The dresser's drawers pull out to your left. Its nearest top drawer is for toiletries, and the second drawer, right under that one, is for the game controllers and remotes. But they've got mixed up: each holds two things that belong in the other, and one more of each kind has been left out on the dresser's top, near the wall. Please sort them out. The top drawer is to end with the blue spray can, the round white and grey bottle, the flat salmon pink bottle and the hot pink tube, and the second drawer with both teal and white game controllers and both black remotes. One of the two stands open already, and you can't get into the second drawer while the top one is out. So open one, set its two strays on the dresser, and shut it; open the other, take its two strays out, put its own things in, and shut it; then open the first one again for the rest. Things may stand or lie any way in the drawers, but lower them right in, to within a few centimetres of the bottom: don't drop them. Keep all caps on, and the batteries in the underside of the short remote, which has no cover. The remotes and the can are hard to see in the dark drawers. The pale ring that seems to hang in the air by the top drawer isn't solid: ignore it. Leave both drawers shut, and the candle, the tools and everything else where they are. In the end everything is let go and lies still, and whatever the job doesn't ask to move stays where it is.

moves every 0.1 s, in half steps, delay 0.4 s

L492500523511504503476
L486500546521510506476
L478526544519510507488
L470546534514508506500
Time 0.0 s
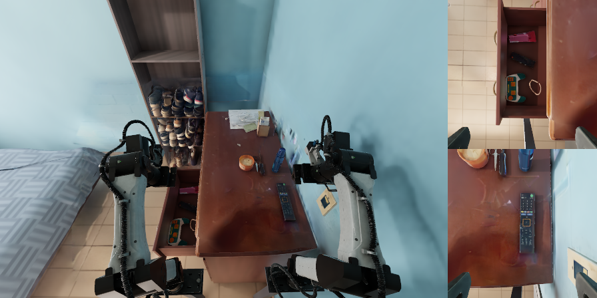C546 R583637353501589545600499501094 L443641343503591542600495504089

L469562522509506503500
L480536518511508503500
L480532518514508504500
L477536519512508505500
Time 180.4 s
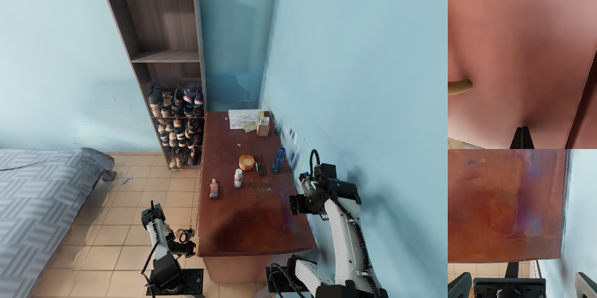C546 R582665334502597526600497504092 L473785318598522501522402504000

L427478494501504510500
L419476509505500515500
L413466530509498524536
L409458544512496532536
L423468542512496532520
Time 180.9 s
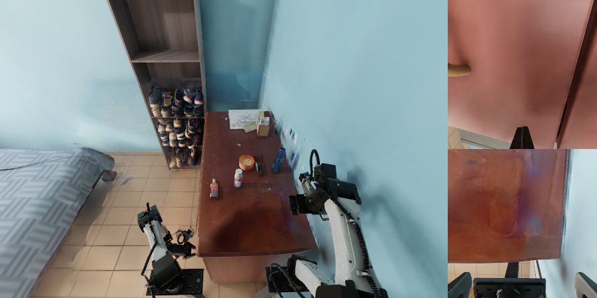C546 R582665334502597526600497504092 L469783315598521501521402506000

L429456548511490536500
L434436551509486537500
L445410560509480537500
L445406581511476538500
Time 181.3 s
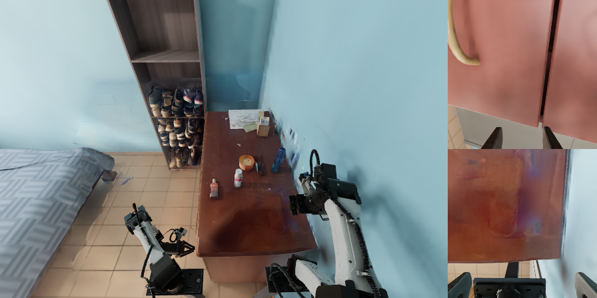C546 R582665334502597526600497504092 L459775319596528506528404504036

L463408592513476538500
L483408597512476532500
L520410582510488526500
L541414567510496520500
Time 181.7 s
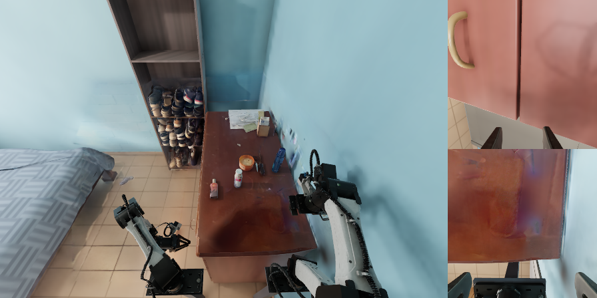C546 R582665334502597526600497504092 L454760323591539512539408505036

L524446553509496516500
L501474546510492512500
L481496543511490509500
L478498540513490509500
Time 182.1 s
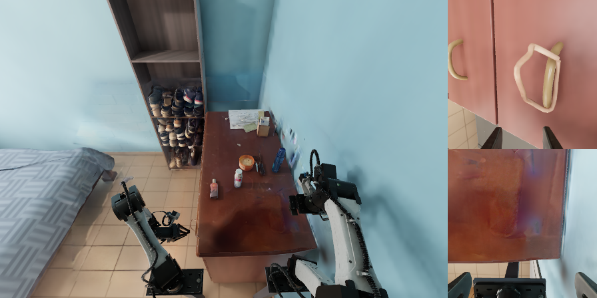C546 R582665334502597526600497504092 L458744331586550515549413505036

L480496537515492508500
L480496537515492508500
L482494532514494506500
L485496525512496505500
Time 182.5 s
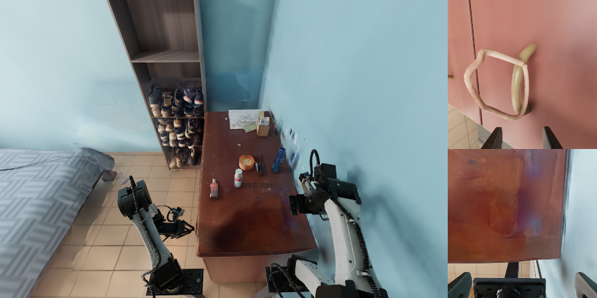C546 R582665334502597526600497504092 L461741331585551513551414507036

L490498515507498504500
L494500508
L495500506
hold
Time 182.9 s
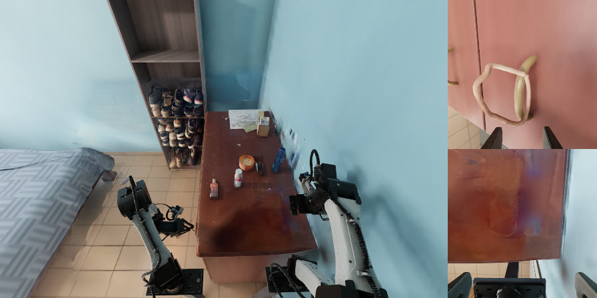C546 R582665334502597526600497504092 L460741335583552518552415504036

hold
hold
L499508517507496502500
L498516534512492505500
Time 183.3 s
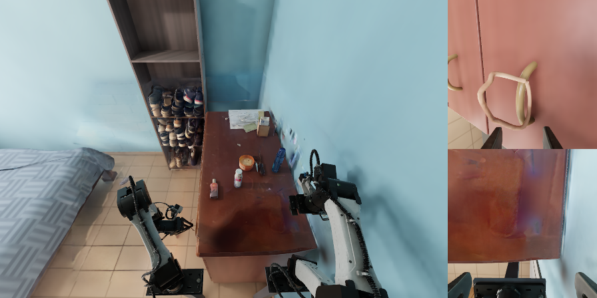C546 R582665334502597526600497504092 L459741336583553519553415503036

L515526531509494503500
L534530517
L549532504
L549532498
L534528496495500497500
